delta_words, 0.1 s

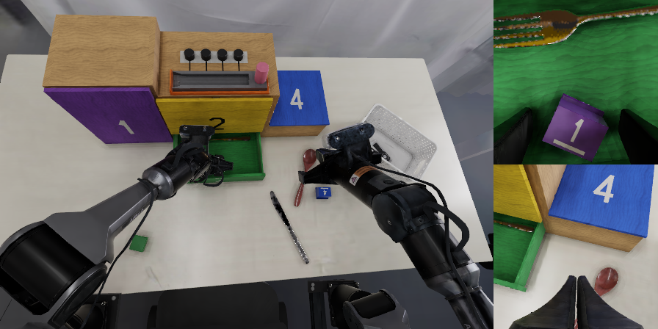R 207 499 182, -18 77 61, 96 0 29, 0. L -62 677 207, 1 97 26, 100 0 -4, 66. Camera 707, 8 95 30, 100 -9 0

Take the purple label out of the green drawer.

R right 0 tipaway 0 open 1 L right 0 tipaway 0 open 1
